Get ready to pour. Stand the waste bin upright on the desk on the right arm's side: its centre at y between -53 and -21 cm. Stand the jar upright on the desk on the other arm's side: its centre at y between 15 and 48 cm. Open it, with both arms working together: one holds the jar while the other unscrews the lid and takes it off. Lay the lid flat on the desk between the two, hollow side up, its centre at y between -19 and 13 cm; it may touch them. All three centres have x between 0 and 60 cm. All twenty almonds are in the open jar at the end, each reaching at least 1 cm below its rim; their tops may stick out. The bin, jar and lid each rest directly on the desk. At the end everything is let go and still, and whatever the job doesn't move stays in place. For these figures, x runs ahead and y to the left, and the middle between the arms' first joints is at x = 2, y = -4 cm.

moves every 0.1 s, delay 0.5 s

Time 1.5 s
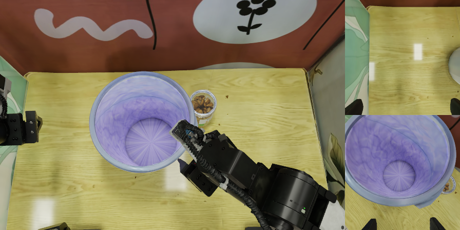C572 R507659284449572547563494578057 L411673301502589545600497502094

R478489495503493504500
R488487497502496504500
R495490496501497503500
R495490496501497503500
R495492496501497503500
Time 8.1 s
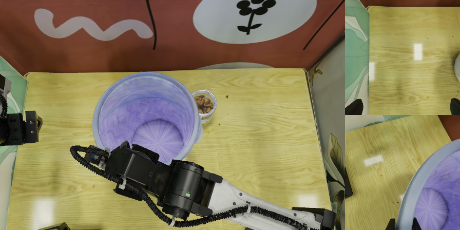C572 R471674281441575530536491593017 L411673301502589545600497502094

R563443550512526514490 L540504514510507500500
R570455553511527512490 L561503514514511499500
R575461551511527510490 L575502511516515498500
R578464547511526509490 L578501511516515497500
R575465546512525509490 L578502513516515496500
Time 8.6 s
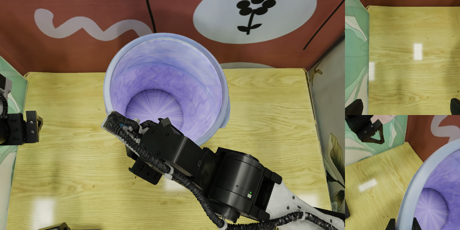C572 R481642290432556547552491585017 L412674302503589545600497501094

R572468547511524509490 L578503514515516495500
R568478547510523507490 L580503513515517494500
R564485546509522506490 L582503514515518494500
R554505538505518504490 L585507514514519494500
R544517533502514503490 L587511514513520494500
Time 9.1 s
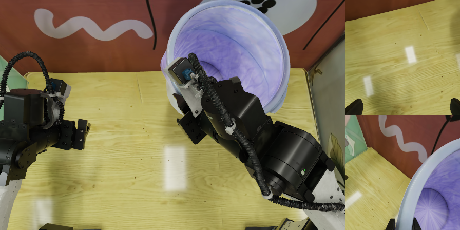C572 R508636310449553567575491565017 L441682304516586549597496474094

R537527529500512502490 L585513517511518494500
R534531528500511501490 L584514520511517494500
R534531530501511501490 L574520528509512495500
R534530531502511500490 L566522533508509495500
R527520528507509500490 L547514531506505496500
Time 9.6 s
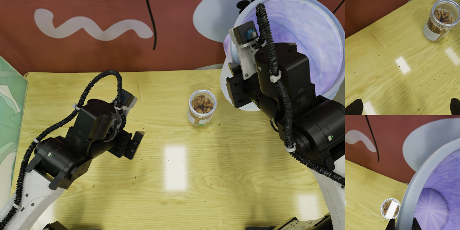C572 R537645327474560575592490539017 L475690304536580549583497444094

R518516526509507500490 L533506525505503497500
R509513518509504500490 L521492516505502497500
R506508511509503500490 L515485511506502496500
R506506505506502500490 L513483507505502496500
R506504503504502499490 L511485506505502496500
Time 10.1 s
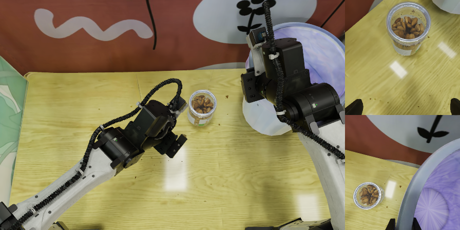C572 R553671333489576564596492527017 L502707310543580542572498430094

R505503504503502499490 L511485506505502497500
R505503504503502499490 L511485506505502497500
R505503504503502499490 L510487505504501497500
R505503503502502499490 L506493504503501498500
R505502502 L502499502
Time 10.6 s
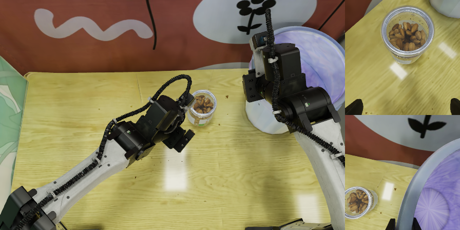C572 R555678336491574566597491524017 L506711314543580542572498430094

R504502502 L500502501
R504502501 L499502500
R503502500 L499503500
R503502500 L499502500
R503502500 L499502500
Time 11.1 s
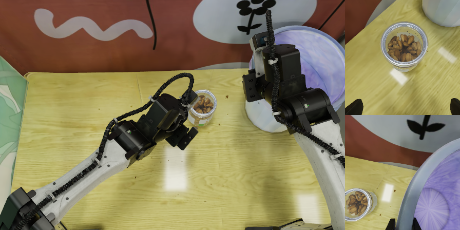C572 R555678337491573568597491523017 L509706315547576545570499429094

R503501500 L499502500
R503502500
R503501500
R502501500
R502501500
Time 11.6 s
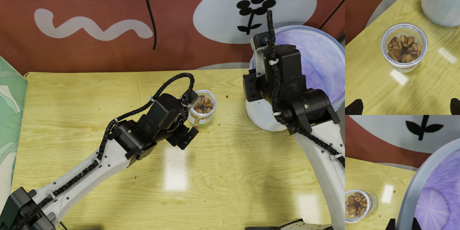C572 R556678337491573568597491523017 L509707315547576545570499429094

R502501500
R502501500
R502501500
R502501500500501499540 L505503507501499499500
R502501500500501499540 L512505514502499498500
R498497493499500503529 L521514524
R493492486498499506500 L528518531
R492475479501499510500 L530517533502499498500
R492456474505500513500 L528517531501499499500
R492437472510500515500 L523511526500499500500
R491425473514500517500 L518506522
R489433479514499515500 L515500518
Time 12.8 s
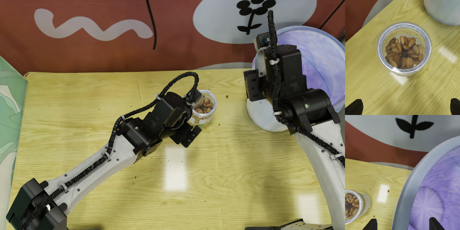C572 R559678337497573568597487519056 L512713319546577544570499429094

R488448485512497513500 L513498516
R487468490507496511500 L508497511
R487479493504496509500 L501499505
R486481493504496509500 L496501500
R485480493504496509500 L496501500
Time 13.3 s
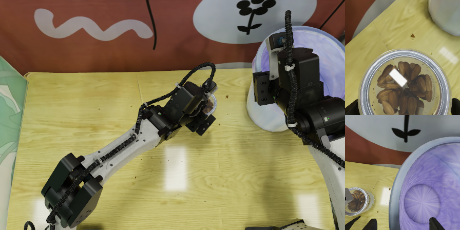C572 R561665331495569573598491515056 L523722329546577544570499429094

R486481494504496509500 L497501500
R487481494504496509500 L498501500
R487484495504496508500 L498502499
R489489495503496506500
R492492496502497504500
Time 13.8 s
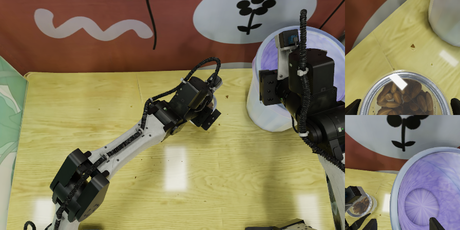C572 R561660329494565576599492514056 L526721332547576545570499429094

R496494499502498502500
R498497501
hold
hold
R500499502
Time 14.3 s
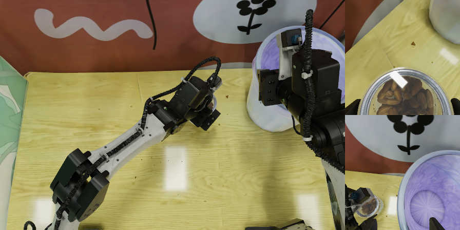C572 R559656328489563577599498516056 L525721332545577544570499429094

R501499502
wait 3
L500500500501500499460
L500500500501500499460
L501500500500500499460
L501500500500500499460
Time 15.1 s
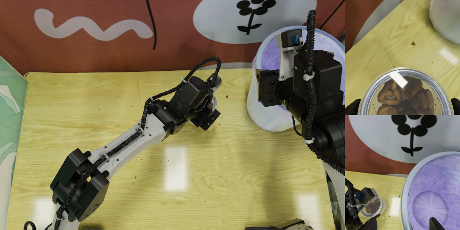C572 R558655328487562577599500517056 L525721332545577544570499429094

L501500500500500499460
hold
hold
hold
hold
